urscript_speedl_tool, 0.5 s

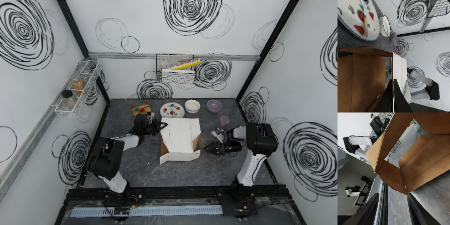R 243 778 366, -99 13 -5, 8 80 60, 58. L -6 729 507, 84 27 48, 31 -95 1, 3. Camera 884, 2 77 64, 100 -2 0

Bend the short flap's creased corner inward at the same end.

speedl(in_tool([0.000, -0.001, 0.000, 0.00, 0.00, 0.01]), a=5) # right
rq_move(90) # right
speedl(in_tool([-0.001, 0.000, 0.000, 0.00, 0.00, 0.00]), a=5) # left
rq_move(255) # left
